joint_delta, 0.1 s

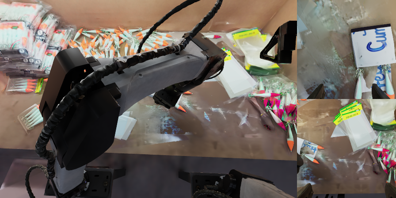R joints -12 77 97 -84 -5 -11, 273 -274 311, 45 -1 -89, 0 -100 1, 93. L joints -51 123 103 -78 -20 -114, 282 -29 93, 17 32 -93, 88 -47 0, 61. Camera 56 -1 549, 42 4 -91, 4 -100 -2

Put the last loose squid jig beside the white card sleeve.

L548460428530482519501
